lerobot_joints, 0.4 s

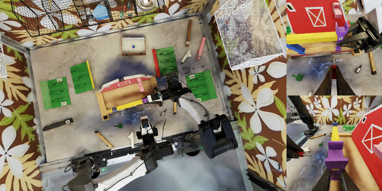R joints 10 101 47 -13 -73 -68, 277 -87 107, -7 96 -27, 100 7 0, 19. L joints -83 111 78 -47 -55 -77, 183 -64 126, 82 -2 -57, -3 -100 0, 11. Camera 248 -70 867, 8 -2 -100, -21 -98 0
{"right_j1.pos": 9.6, "right_j2.pos": 101.4, "right_j3.pos": 47.2, "right_j4.pos": -13.3, "right_j5.pos": -73.4, "right_j6.pos": -67.6, "right_grip.pos": 21, "left_j1.pos": -83.3, "left_j2.pos": 110.8, "left_j3.pos": 78.2, "left_j4.pos": -46.7, "left_j5.pos": -54.8, "left_j6.pos": -76.8, "left_grip.pos": 12}

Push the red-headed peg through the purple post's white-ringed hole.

{"right_j1.pos": 9.6, "right_j2.pos": 101.5, "right_j3.pos": 47.3, "right_j4.pos": -13.3, "right_j5.pos": -73.6, "right_j6.pos": -67.6, "right_grip.pos": 0, "left_j1.pos": -81.5, "left_j2.pos": 116.8, "left_j3.pos": 90.3, "left_j4.pos": -56.3, "left_j5.pos": -58.9, "left_j6.pos": -82.1, "left_grip.pos": 0}
